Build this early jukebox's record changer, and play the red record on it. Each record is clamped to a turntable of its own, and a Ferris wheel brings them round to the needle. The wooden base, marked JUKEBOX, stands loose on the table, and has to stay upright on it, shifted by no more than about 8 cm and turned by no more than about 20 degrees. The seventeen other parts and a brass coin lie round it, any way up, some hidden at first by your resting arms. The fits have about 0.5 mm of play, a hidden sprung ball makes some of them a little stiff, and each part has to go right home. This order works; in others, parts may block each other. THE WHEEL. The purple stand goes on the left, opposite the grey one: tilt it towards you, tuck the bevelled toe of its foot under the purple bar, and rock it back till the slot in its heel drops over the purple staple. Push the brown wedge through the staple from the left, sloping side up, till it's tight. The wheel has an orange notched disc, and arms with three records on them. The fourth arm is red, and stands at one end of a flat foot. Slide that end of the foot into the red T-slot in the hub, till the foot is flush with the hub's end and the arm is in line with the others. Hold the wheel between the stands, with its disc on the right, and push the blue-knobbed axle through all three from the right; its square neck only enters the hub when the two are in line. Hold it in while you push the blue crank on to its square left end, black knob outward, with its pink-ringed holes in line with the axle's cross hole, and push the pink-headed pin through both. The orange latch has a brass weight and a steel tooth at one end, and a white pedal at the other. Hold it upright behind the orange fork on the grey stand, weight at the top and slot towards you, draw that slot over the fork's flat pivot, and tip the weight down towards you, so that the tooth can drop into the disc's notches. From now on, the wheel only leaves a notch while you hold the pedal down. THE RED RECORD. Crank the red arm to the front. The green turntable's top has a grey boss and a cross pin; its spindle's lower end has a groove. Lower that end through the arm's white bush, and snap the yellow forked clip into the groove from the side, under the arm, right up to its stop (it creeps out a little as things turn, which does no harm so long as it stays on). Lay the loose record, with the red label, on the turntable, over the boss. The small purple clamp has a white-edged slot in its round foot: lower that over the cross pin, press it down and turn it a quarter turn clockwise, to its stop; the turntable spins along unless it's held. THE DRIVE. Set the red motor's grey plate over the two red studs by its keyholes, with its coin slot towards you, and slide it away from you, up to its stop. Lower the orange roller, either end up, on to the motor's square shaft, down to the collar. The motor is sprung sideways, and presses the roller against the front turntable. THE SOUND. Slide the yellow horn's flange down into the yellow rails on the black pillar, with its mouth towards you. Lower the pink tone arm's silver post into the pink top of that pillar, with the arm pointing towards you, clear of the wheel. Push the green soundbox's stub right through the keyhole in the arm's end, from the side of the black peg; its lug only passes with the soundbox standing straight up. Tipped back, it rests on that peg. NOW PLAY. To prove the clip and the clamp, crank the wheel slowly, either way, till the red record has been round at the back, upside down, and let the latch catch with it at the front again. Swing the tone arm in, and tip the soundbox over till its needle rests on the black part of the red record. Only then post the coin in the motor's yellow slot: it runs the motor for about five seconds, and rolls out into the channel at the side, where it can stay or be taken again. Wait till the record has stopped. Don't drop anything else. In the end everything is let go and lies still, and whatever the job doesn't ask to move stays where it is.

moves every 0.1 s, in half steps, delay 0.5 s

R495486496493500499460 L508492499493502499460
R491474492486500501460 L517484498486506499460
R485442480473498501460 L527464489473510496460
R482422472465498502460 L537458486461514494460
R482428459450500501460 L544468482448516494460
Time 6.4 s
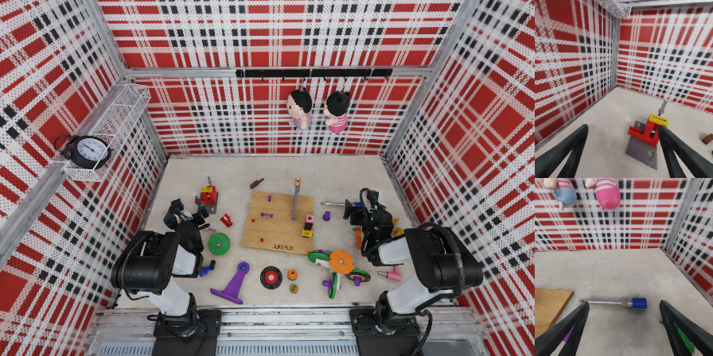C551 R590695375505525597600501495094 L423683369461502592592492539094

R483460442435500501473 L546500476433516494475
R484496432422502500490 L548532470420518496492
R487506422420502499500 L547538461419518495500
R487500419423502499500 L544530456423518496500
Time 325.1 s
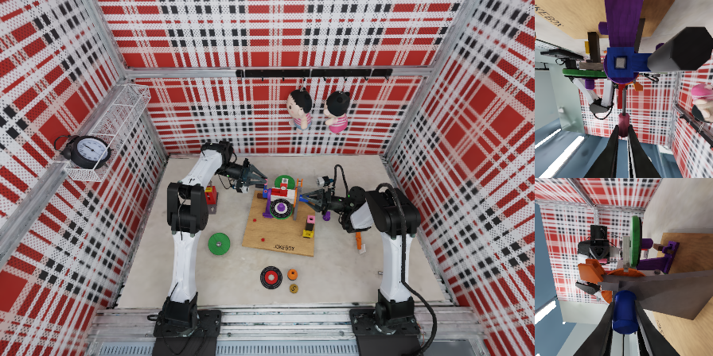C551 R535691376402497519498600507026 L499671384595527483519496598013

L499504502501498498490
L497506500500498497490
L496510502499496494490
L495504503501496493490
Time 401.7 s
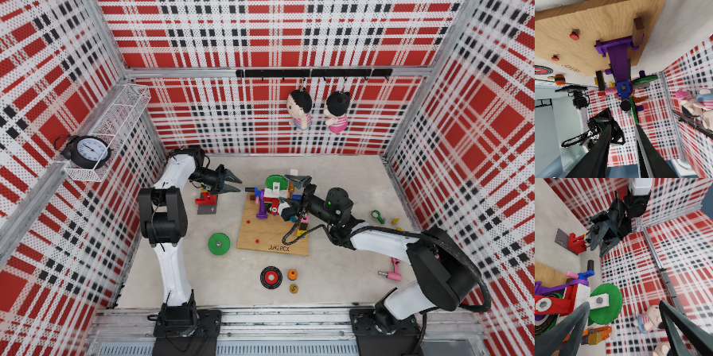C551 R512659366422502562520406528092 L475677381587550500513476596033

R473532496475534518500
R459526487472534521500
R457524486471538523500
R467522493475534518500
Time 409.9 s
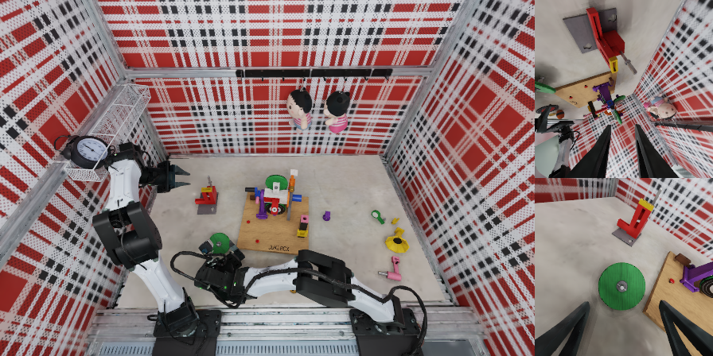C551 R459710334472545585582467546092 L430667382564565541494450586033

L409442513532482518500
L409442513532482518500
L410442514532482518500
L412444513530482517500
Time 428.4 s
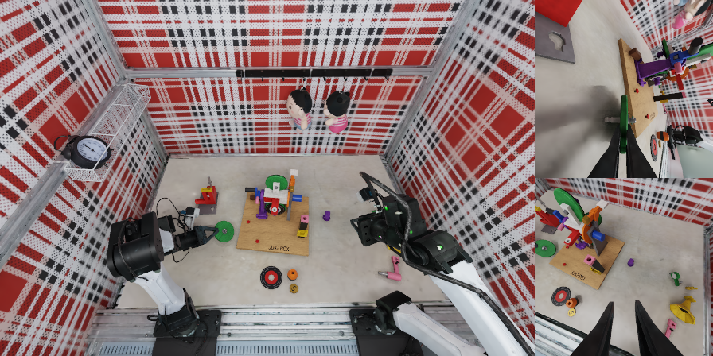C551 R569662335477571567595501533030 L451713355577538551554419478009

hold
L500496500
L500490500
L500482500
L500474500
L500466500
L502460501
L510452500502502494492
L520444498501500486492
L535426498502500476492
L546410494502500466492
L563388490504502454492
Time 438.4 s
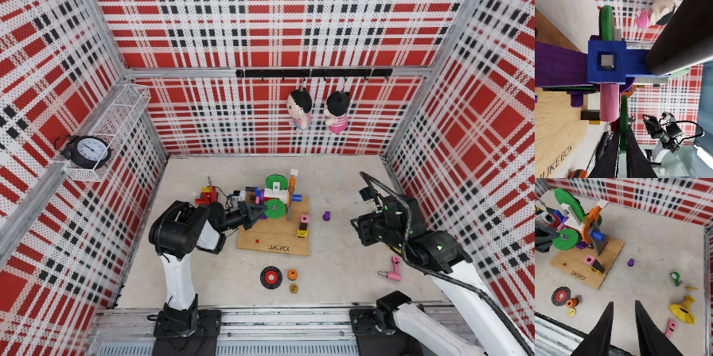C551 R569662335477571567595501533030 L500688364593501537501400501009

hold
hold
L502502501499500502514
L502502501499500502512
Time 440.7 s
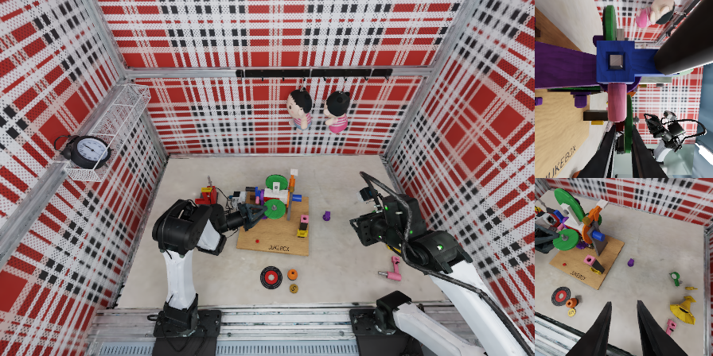C551 R570662336477570567595501532038 L499690364593500537501400500020

R552556525492500501500 L498502490496504499500
R554558526492500501500 L499500492
R554556526493502499500 L498500493
R555556525494502501500 L498500493
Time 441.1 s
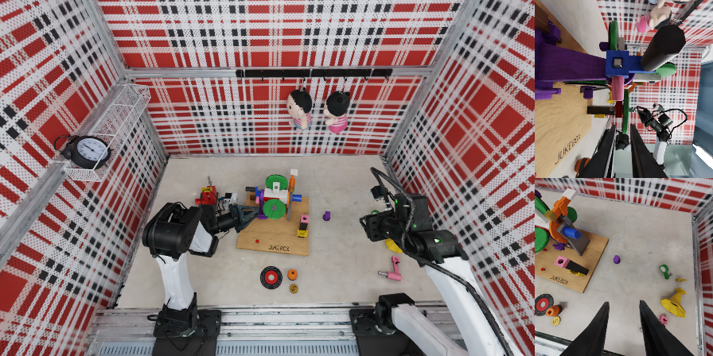C551 R581669340485574566598501521041 L491689362592502539501400502020

R556556526494504501500 L498500496
R559556526494504501500 L497498497
R559556526492504501500
R559558526492504501500
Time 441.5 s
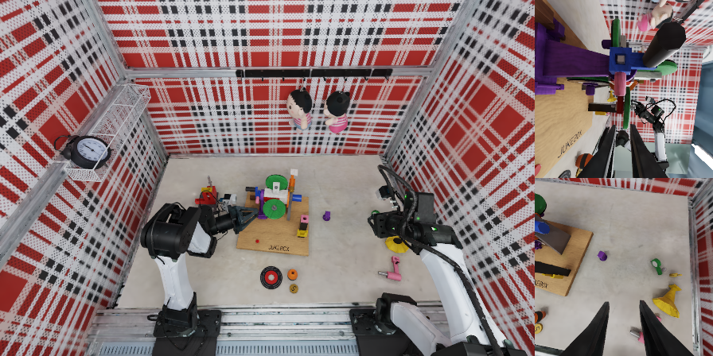C551 R592678345490578562599501515041 L491689361593502538501400503020

R561558524492506501500
R561552524494506501500
R564548527496508499500
R564544529496508499500
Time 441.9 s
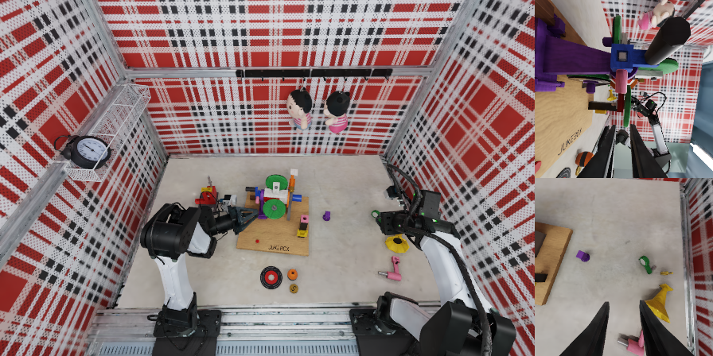C551 R604687350494581559600501508041 L491689361593502537501400504020

R563538531497508500500
R548522524
R542518519501504498500
R534516515498504499500
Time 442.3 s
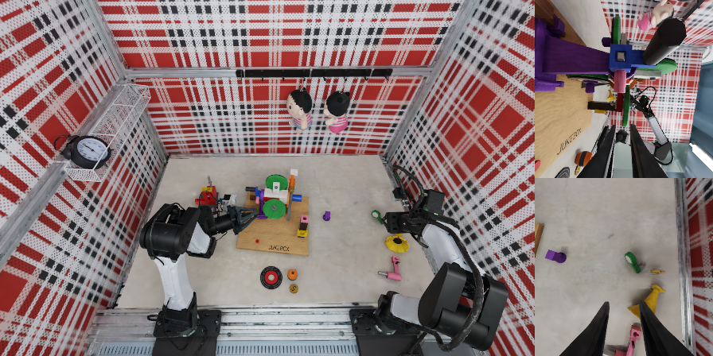C551 R614696353498584553600501502041 L491689361593502537501400504020

R534520515
R532520511497504500500
R527520504
R523516503496504499500
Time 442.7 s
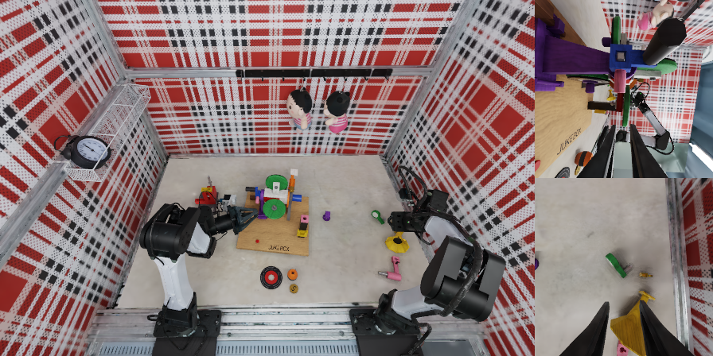C551 R622702356500586552600501498041 L491689361593502537501400504020

R522514502
R522514502
R523514501496504499500
R520516498494504501500
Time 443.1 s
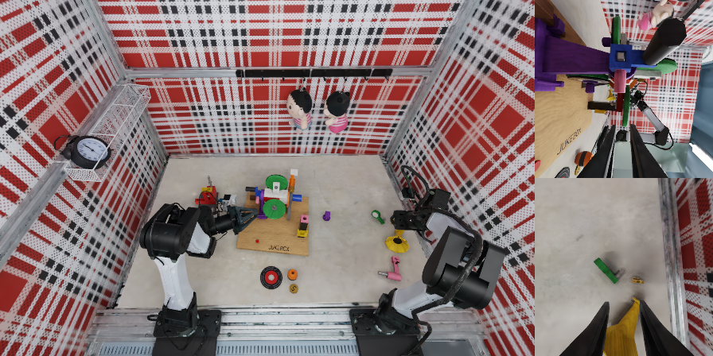C551 R626704359501586551600501496041 L491689361593502537501400504020

R514512499
R511510496
R508508494
R506508492
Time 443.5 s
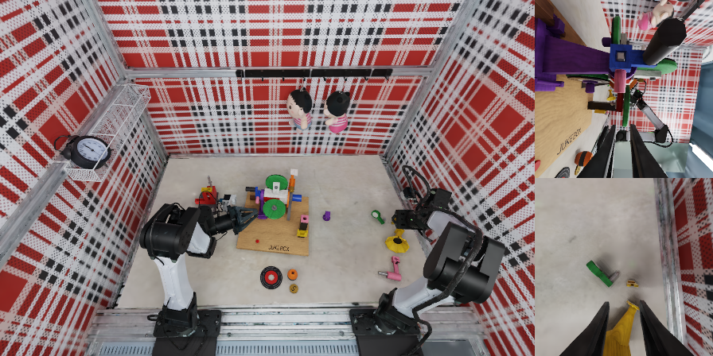C551 R629706360503586551600500495041 L491689361593502537501400504020

R506508492
R506508492
R505508494
R502506494
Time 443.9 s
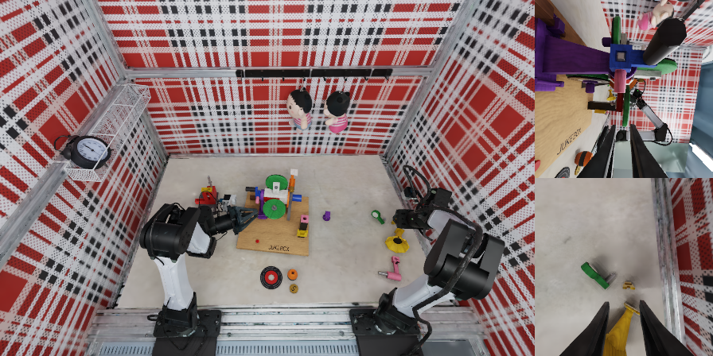C551 R630707361503586550600500494041 L491689361593502537501400504020

R498504496
R498502496
R497502497
hold
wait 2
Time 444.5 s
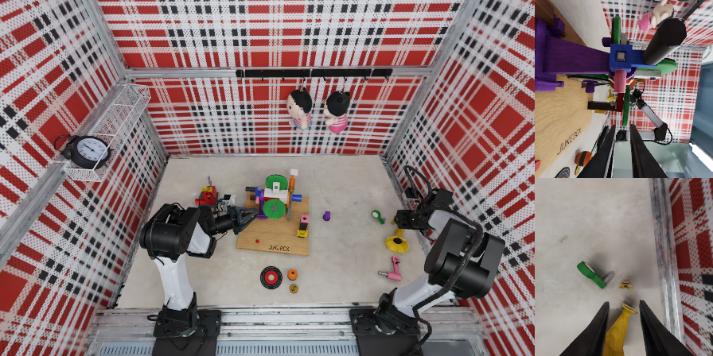C551 R631707361504587550600500493041 L491689361593502537501400505020

hold
R500518510500504500500
R500530518502508501500
R501534524503510500500
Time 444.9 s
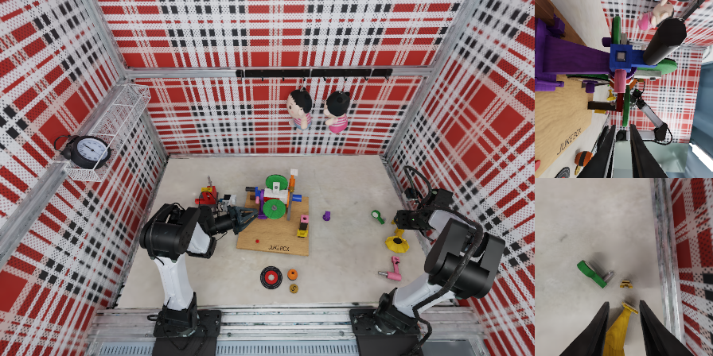C551 R631707360503587549600500493041 L491689361593502537501400505020

R500530526503510500500
R498524524504508498500
R499524517504508498500
R499520514504506498500
R498518512
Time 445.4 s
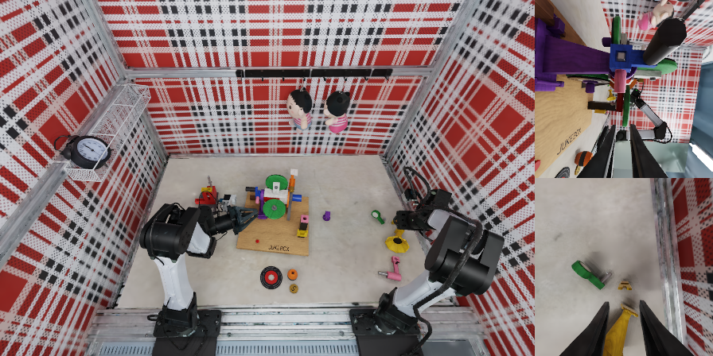C551 R632710361504588548600501491041 L491689361593502537501400505020

R495522509
R494526508
R494524508
R492518506
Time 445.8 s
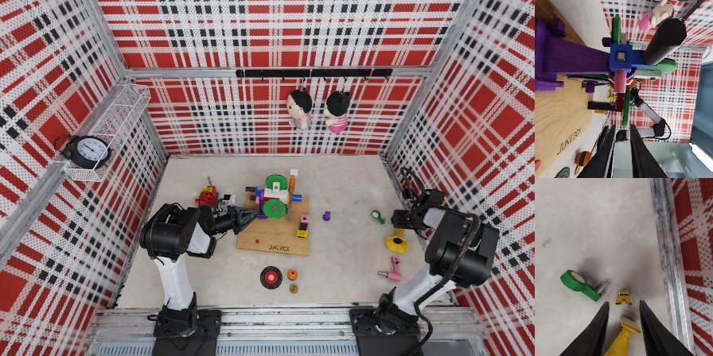C551 R632714364506587548599500488041 L491689361593502537501400505020

R492512504
R492508501
R492506501
R490508500
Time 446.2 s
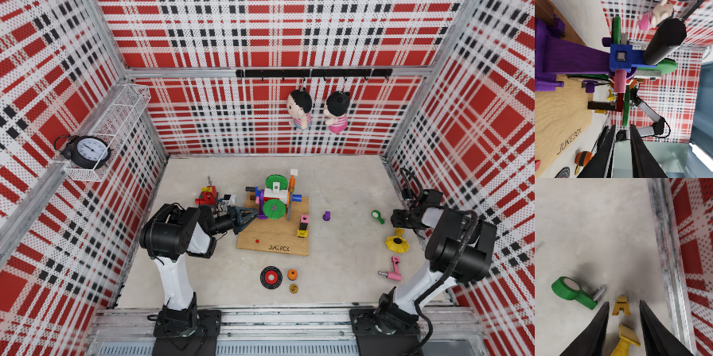C551 R633716366507587549599499487041 L491689361593502537501400505020

R490508500
R491508498
R494508495
R497504497
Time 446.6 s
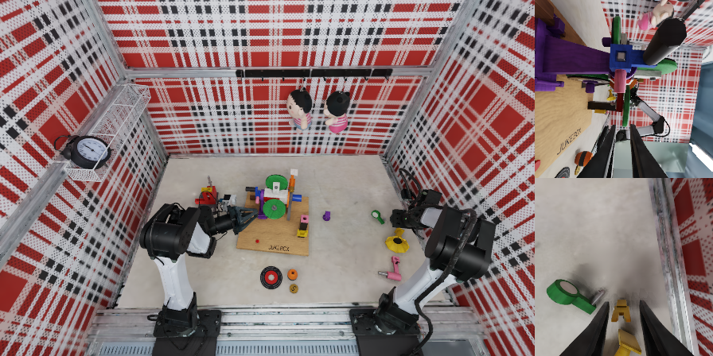C551 R633717366507587549599499487041 L491689361593502537501400505020

hold
hold
hold
R500500500499500502460
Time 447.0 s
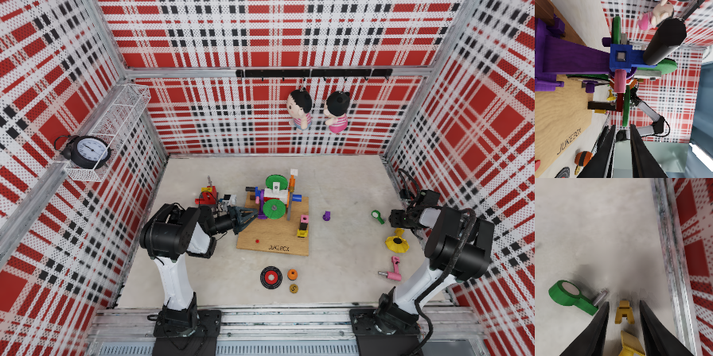C551 R632718367507587549599499487041 L491689361593502537501400505020

R500500497499500502460
R500500500499500502480
R498500499499500502482
R500500500499500502482
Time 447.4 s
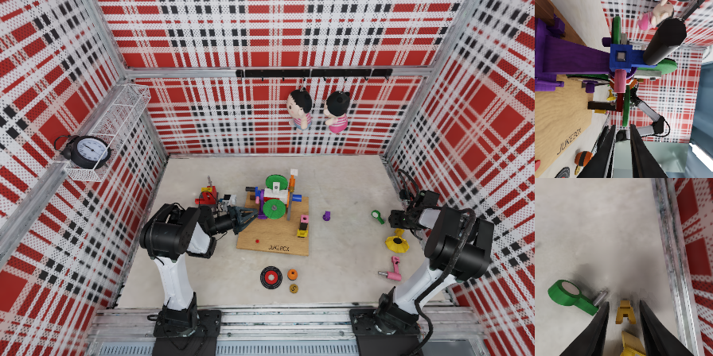C551 R632718366507587549599500487041 L491689361593502537501400505020

R500500500499500502482
hold
hold
hold
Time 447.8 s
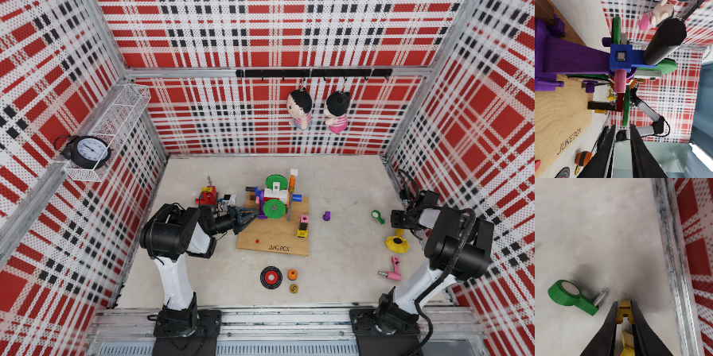C551 R632718366507587549599500487019 L491689361593502537501400505020

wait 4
R500496500 L498478499504502498504
R498492499 L495456496508504496500
R498486499 L491428492514506493500
R500480500 L490406490520510491500
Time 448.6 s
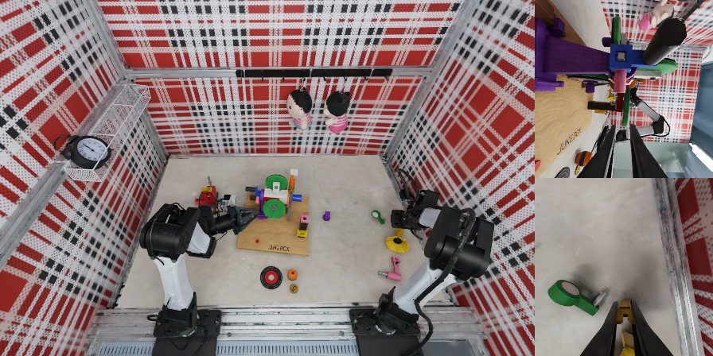C551 R632718366507587549599500487019 L491689361593502537501400505020

R500476500 L492402488519512490500
R499468502 L495400488520514491500
R496460505 L497394487523514491500
R498456506507500498490 L499398486523512491500
R485444509506500502490 L517404480529512493500
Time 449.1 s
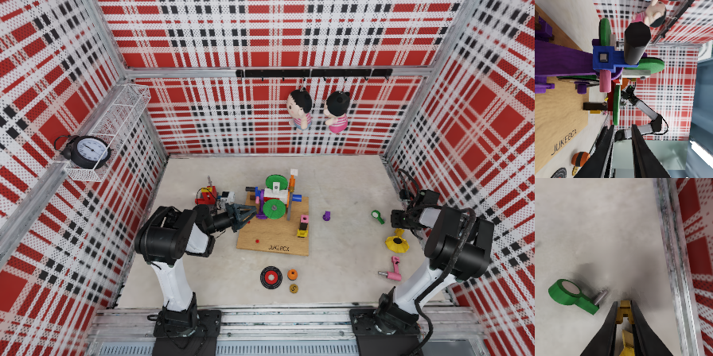C551 R632718366506588548599500487019 L489683361593499537499400500024

R473434511506500508490 L533408476535512495500
R473436511506500508490 L535428480531510497500
R448428506502502517490 L549430475538510501500
R426422499495504525490 L559432476544506503500
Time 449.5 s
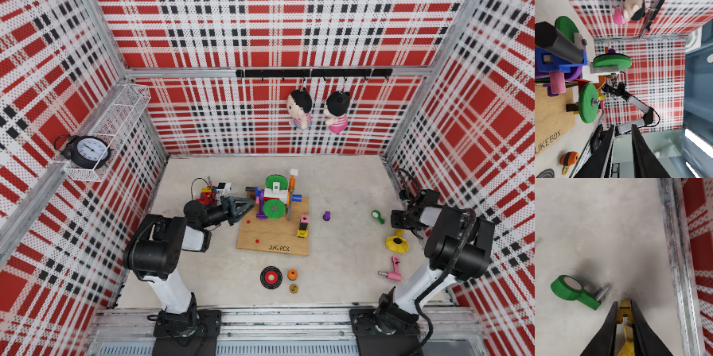C551 R631718365505589545599502486019 L488669359594492532495401490024

R412416497493504531490 L562432478544504503500
R410414493492506532490 L557436482543500502500
R413422486489508532490 L547446490538498501500
R434442482491508526490 L534462497527496502500
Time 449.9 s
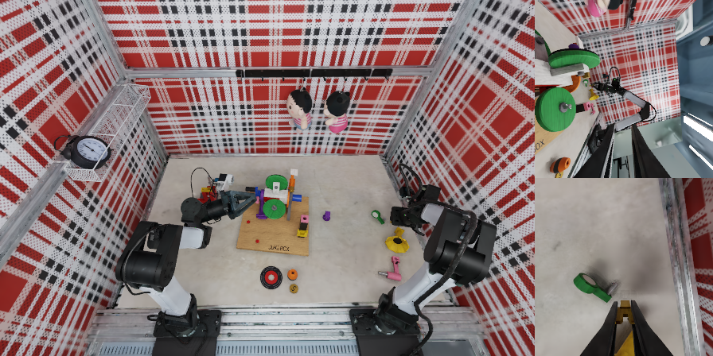C551 R628712365501590544599506486019 L491658356596486526492403476024

R433442481491506526490 L537464496527494502500
R429436483490506528490 L540460492527492502500
R419424488491506529490 L549454488530494501500
R434430492495504525490 L539458493526494500500
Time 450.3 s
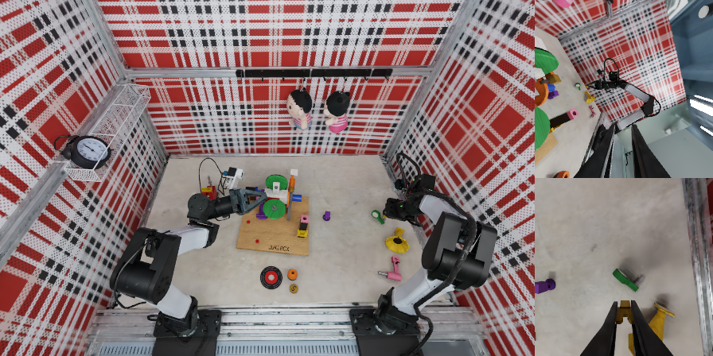C551 R616703366490591539597518484019 L500650352597483518492410457024

R432434485494506526490 L539468496523486503500
R429432483493506528490 L545476496519480505500
R416424485491506529490 L554478491519476508500
R432432488495504525490 L542478496516478506500
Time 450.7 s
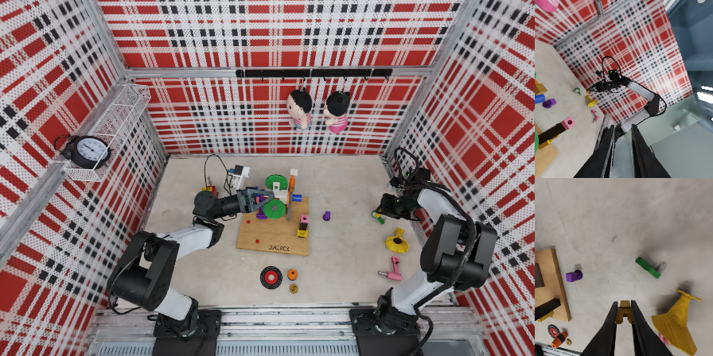C551 R606696364479592532593529478019 L506647350597483516494415447024

R433432487494506526490 L540482502516474508500
R430432484491506529490 L542486503515470510500
R419424485492506532490 L551484495517468511500
R431434487494504526490 L539480496515474507500
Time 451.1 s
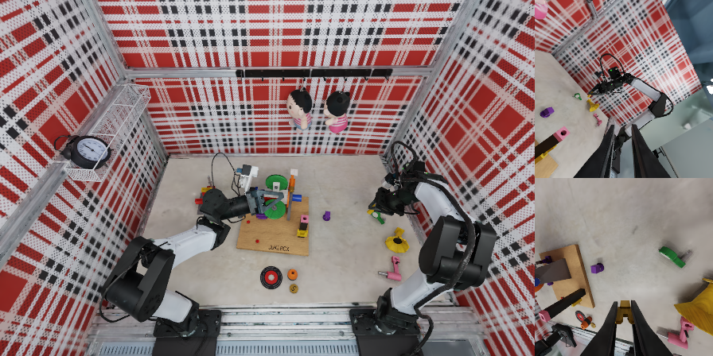C551 R595688363466590526587540473019 L514644346597484519499421438024

R432438482493506528490 L519480508513480503500
R429436483491506529490 L503480515510484500500
R419426485492506532490 L501476511507490498500
R434434489494504526490 L502474504505496497500
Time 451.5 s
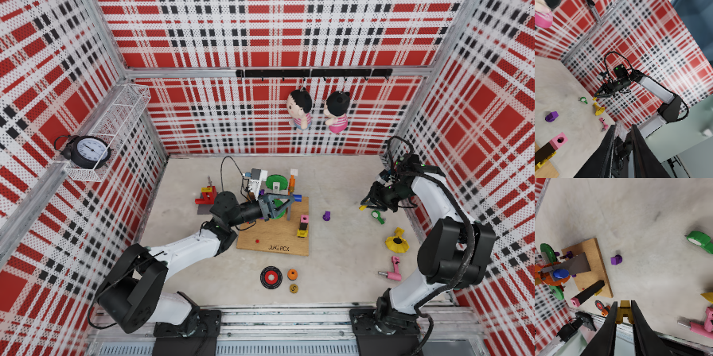C551 R586681362458588523582548469019 L520645345596488527509424435024

R433434487493504528490 L502472501507498495500
R432434485490506531490 L503470500507500495500
R420430484488506534490 L503472500507500495500
R435440488491504529490 L501480498505500497500
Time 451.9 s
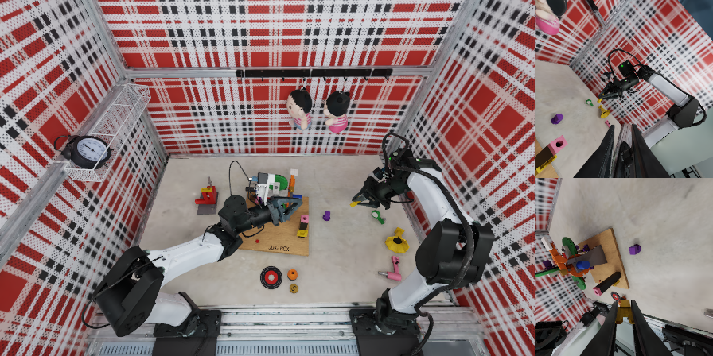C551 R575673361446582518574557463019 L524646344593491535518428433024

R435438485491504529490 L500490497
R432434485490506531490 L500494497
R422426482488506534490 L500496497
R439436486493504528490
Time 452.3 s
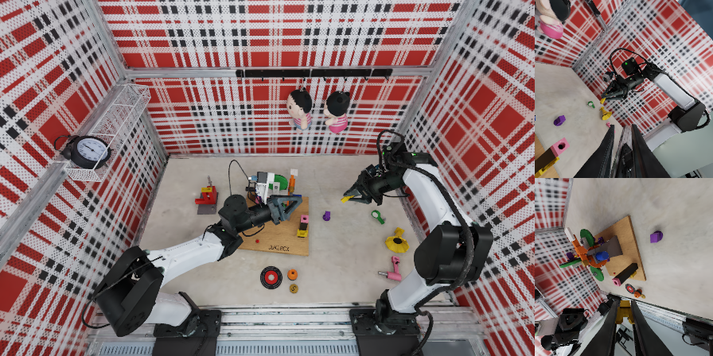C551 R566666360438577516566562458019 L524644345593490536518428433024

R441432480491504529490
R444430474491506529490
R439426468490504531490
R453432472497502526490
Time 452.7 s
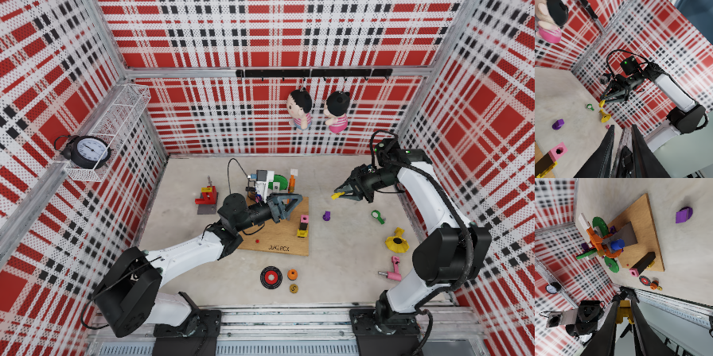C551 R555659358428568511556567451019 L524642345593488536518429432024

R462436474497502523490
R468446476496502520490
R468448473498500519490
R472448474502500517490
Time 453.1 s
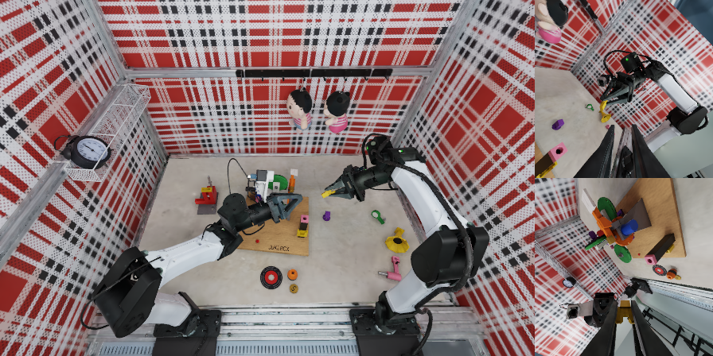C551 R547654356422562507548567443019 L524642345593488536518429432024

R476452475504500517490
R479456478504500514490
R481462479504498514490
R482468480503498513490
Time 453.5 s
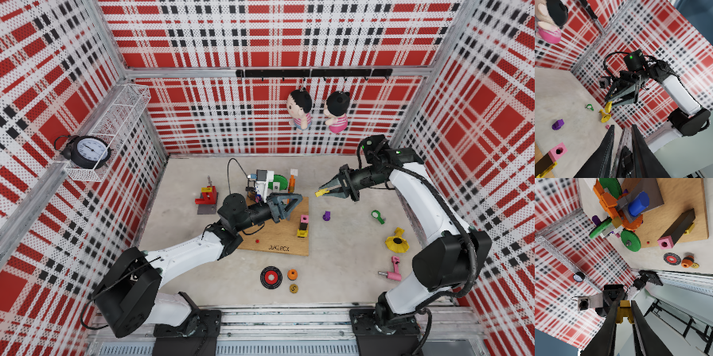C551 R542649353417555504541566437019 L524642345593488536518429432024

R482470480503498513490
R485472480504498511490
R490474481508498509490
R493476484509498508490
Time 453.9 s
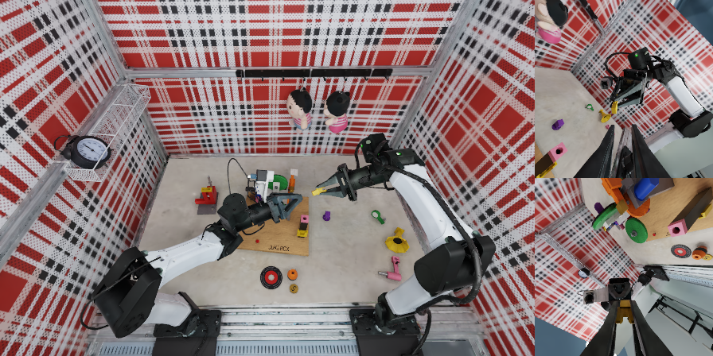C551 R539645351414551504536566434019 L524642345593488536518429432024

R496478486509498508490
R495480488511496506490
R496482486511496506490
R496482486511496506490
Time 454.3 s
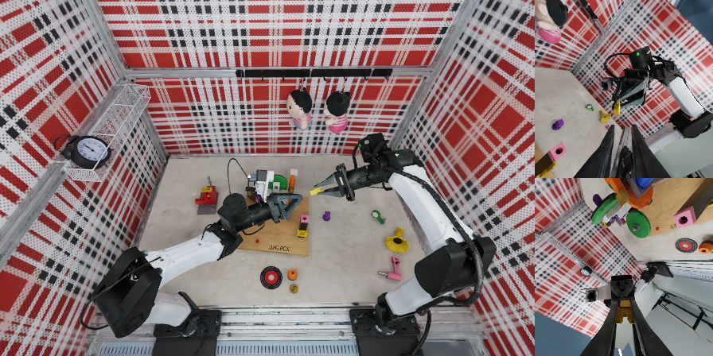C551 R537643350413549503534565432019 L524642345593488536518429432024

R496484489509496505490
R498486493507498504490
R498494499
hold
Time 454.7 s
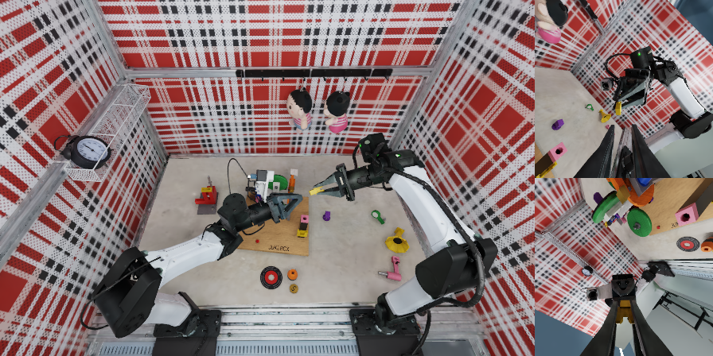C551 R536643350412548503533565431019 L524642345593488536518429432024

hold
hold
hold
L516498506
